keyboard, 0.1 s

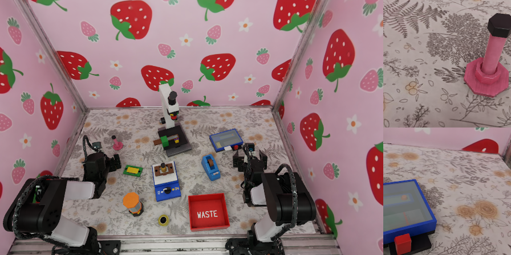R 256 790 510, 15 24 96, 98 -17 -11, 95. L -409 820 506, -25 47 85, 96 4 26, 95. Camera 884, 0 77 64, 100 1 0

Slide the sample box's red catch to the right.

R> a4 f2 w2 k2 q2 j1 x14
